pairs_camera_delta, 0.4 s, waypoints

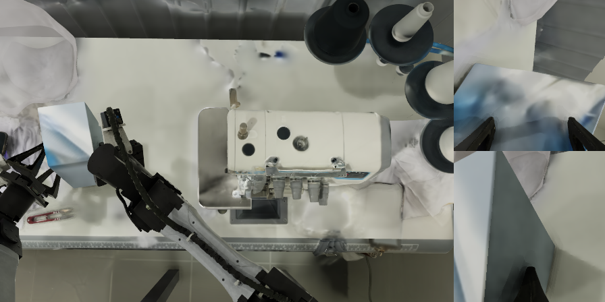R -261 -7 808, -61 -41 68, 79 -28 54, 0. L -372 15 809, 42 -77 48, -2 -53 -85, 77. Camera 925, 2 -15 -99

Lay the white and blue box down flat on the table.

R: position x=-4 y=+12 z=-35 rotation rx=+1.6 ry=-4.8 rz=-2.5 | L: position x=+38 y=+11 z=-15 rotation rx=-15.1 ry=+6.2 rz=+3.1 grip=-1
